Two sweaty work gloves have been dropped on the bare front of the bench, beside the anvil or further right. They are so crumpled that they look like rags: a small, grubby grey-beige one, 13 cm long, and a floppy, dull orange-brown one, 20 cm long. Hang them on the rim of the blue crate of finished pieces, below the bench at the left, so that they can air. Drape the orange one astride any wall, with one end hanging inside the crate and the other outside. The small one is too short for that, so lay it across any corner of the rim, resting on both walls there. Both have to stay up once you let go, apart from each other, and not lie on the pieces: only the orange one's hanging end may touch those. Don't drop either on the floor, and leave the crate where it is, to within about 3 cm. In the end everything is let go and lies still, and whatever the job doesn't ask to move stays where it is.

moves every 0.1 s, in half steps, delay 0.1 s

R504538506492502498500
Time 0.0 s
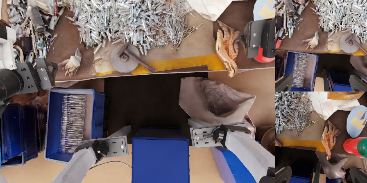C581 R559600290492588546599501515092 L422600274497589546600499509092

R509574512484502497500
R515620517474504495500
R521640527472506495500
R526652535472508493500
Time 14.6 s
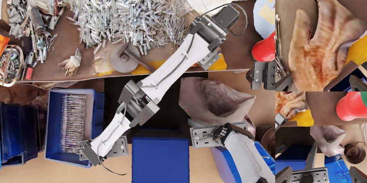C581 R575627269501598520600499500091 L537667299511599509567499426092

L514554509
L514546509
L514540507
L512540505
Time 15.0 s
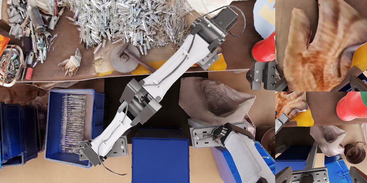C581 R575627269501598520600499500091 L538669300511599509567499426092

L508540504
L508540502
L506540502
L508540502
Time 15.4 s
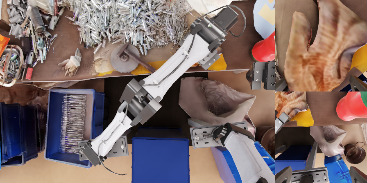C581 R575627269501598520600499500091 L539670300512599510567499426092

L506536500
L502526498
L502510496
L502504498
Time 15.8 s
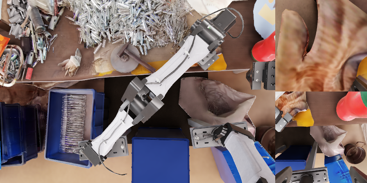C581 R575627269501598520600499500091 L539674300511599509566499425092

L502504498
L500502500498500500495
L498498502498500500495
L498498502498500500494
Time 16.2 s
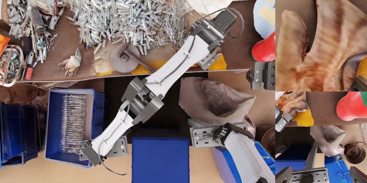C581 R575627269501598520600499500091 L539674301512599509566499425089

L496498500498500500494
L494498498498500502494
L494498498498500502495
L494498498498500502507
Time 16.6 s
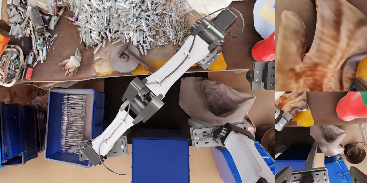C581 R575627269501598520600499500091 L540674301512599509566499425087

L494498498
L494498498
L496498498
L496498496
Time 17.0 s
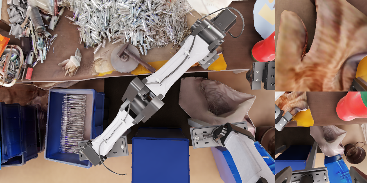C581 R575627269501598520600499500091 L539674301512599509566499425087

L498498496
L496498496
L496498498
L496498496
L498498496
L498498496
L498498498
L496498498
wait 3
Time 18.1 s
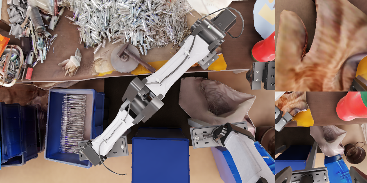C581 R575627269501598520600499500091 L539674300511599509566499425087

L496470496502500498500
L490442491504500496500
L473396479508500494500
L463350474511498489500
L447314477517492483500
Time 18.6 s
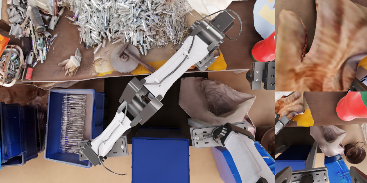C581 R575627269501598520600499500091 L534670295507600505566499425087

L431300478519486481500
L396322473513476485500
L373350475509468490500
L350388474504458494500
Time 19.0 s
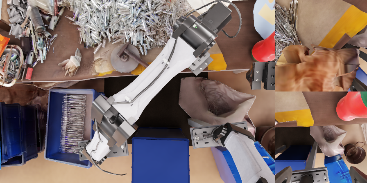C581 R575627269501598520600499500091 L518642290512599512572499431087

L342408472502452496500
L335430476502446496500
L331442483502440496500
L327454485504436496500
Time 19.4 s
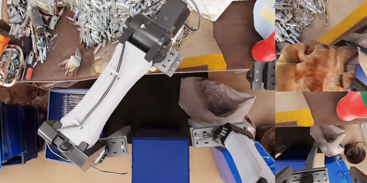C581 R575627269501598520600499500091 L494634287509599511586498449087

L329462487504434496500
L329466483504434496500
L331468483504434498500
L333474477504434498500
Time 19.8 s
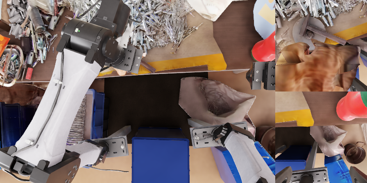C581 R575627269501598520600499500091 L465631286505599511598498482087

L334478470502436498500
L336486460500434498500
L339492454500432498500
L345502444500432496500
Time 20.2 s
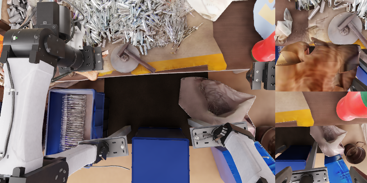C581 R575627269501598520600499500091 L433632281500600508597498523087

L349506440500430496500
L351508438500428496500
L353510439500428496500
L355518441500428496500
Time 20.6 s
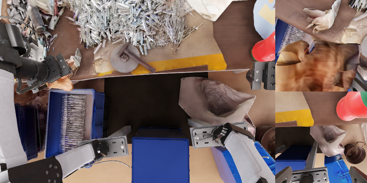C581 R575627269501598520600499499091 L409634272499600505584498555087

L357528443496428496500
L359546449498430496500
L358554455500432502500
L362570459504436508500
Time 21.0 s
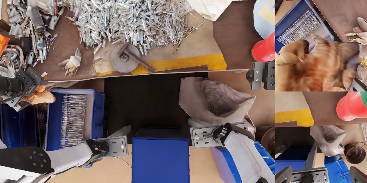C581 R575627269501598520600499499091 L387642259504600497557500582087

L364586465509442514500
L378610466509448518500
L390630464509452520500
L396640463507456522500
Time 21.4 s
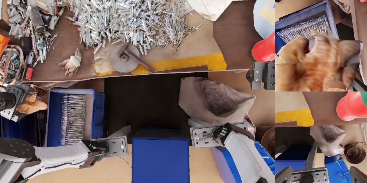C581 R575627269501598520600499499091 L372659251505600498532501595087

L390640466509458526500
L388632466510460530500
L388626466508460532500
L398606471506464530500
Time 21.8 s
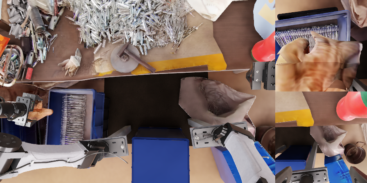C581 R575627269501598520600499499091 L361683243503600499514501599087

L409588477505470528500
L431550488505478524500
L448520495503486522500
L462500500503490518500
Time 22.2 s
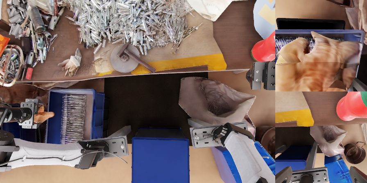C581 R575627269501598520600499499091 L353694240497600500503500600087

L470496498501492516500
L476496497501492512500
L478498495501492512500
L482498495501494510500
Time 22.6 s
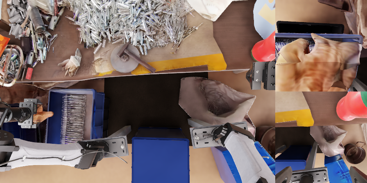C581 R575627269501598520600499499091 L351694241494600501502499600087

L488498495500496506500
L492496496
L496496498
L498496500
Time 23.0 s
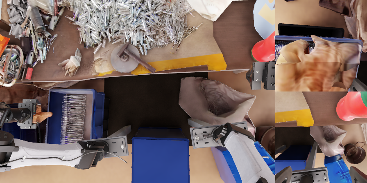C581 R575627269501598520600499499091 L350695240492600500500500600087

L500496502
L500496500
L500496500
L500496500
L500496500
L500496502
L500496502
L498496502
L498496502
L498496502
L498496502
L498496502
L498496502
L498496502
L492518496501500510500
L484540493501498520500
L479562487500498532500
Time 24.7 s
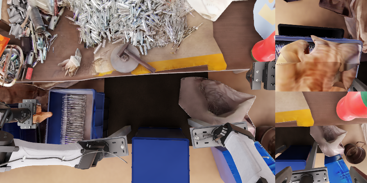C581 R575627269501598520600499499091 L350696240489599501500499600087

L471570487498498540500
L466574494499498554500
L464578500499498562500
L470582504499498568500
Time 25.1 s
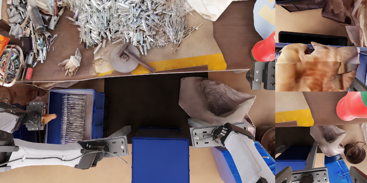C581 R575627269501598520600499499091 L350708235468595499498501600087

L471576512500500574500
L467562520502500580500
L463546520504500584500
L463526518506498580500
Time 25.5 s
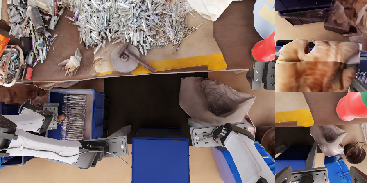C581 R575627269501598520600499499091 L349721235439579497499503600087

L479522513505500568500
L497518512505502552500
L493504512504502548500
L487488513504500538500
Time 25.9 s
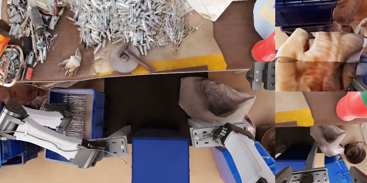C581 R575627269501598520600499499091 L350726236425566498499502600087

L487486511503500526500
L491486510503502518500
L496492506501502512500
L500498504501502510500
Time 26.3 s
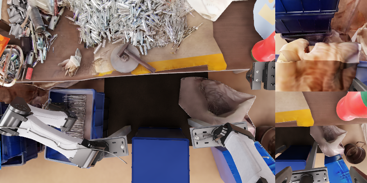C581 R575627269501598520600499499091 L348725237420560499498500600087

L502502504498502508500
L504504504498502506500
L504504502
hold
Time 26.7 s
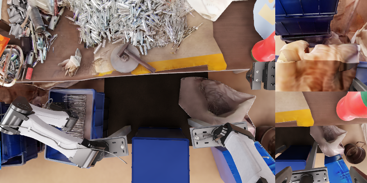C581 R575627269501598520600499499091 L348725237418558499499500600087

hold
hold
hold
hold
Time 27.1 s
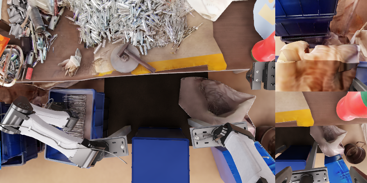C581 R575627269501598520600499499091 L348725237418557499499500600087

hold
L502502500500500498514
L502502500500500498505
hold
hold
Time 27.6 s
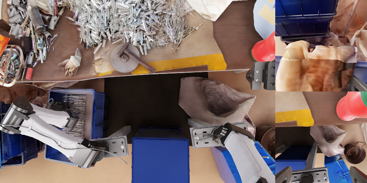C581 R575627269501598520600499499091 L348725237418557499499500600091

hold
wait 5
L510490499500500494500
L518478499500500492500
L532454502501500486500
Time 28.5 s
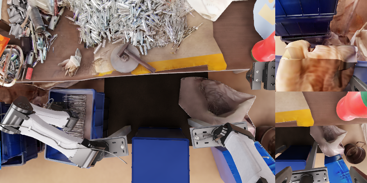C581 R575627269501598520600499499091 L350725236419559499499501600091

L536428508503500482500
L543392518500512468500
L551374523496522454500
L559374527485542435500
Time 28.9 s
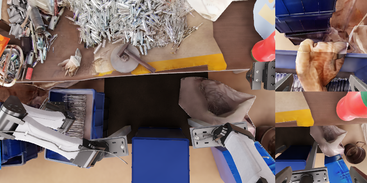C581 R575627269501598520600499499091 L355704239427568502505502600091

L569392524474558419500
L587416516463572406500
L604428505455580394500
L620414504450588392500
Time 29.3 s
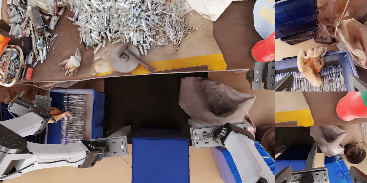C581 R575627269501598520600499499091 L357687246450586510533509594091

L627386512451598394500
L640368527455610408500
L654358536458618418500
L667366546465626436500
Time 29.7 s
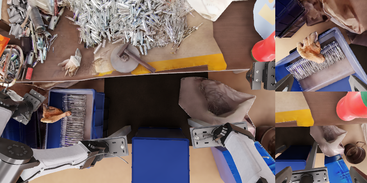C581 R575627269501598520600499499091 L362672253478597506567511573091

L669382547471624451500
L658406540478618465500
L639414547485614475500
L621428562493614480500
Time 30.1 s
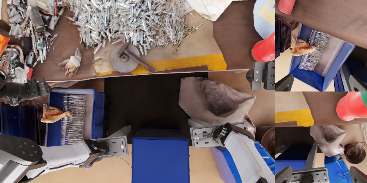C581 R575627269501598520600499499091 L382657266494600501598505519091

L612440574499614484500
L606470583503612482500
L603496587505612482500
L592518581503600480500
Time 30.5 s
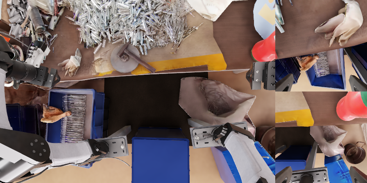C581 R575627269501598520600499499091 L397651284498600506590505456091

L582526574503590480500
L554514547503560484500
L533502524503536486500
L518494507503518488500
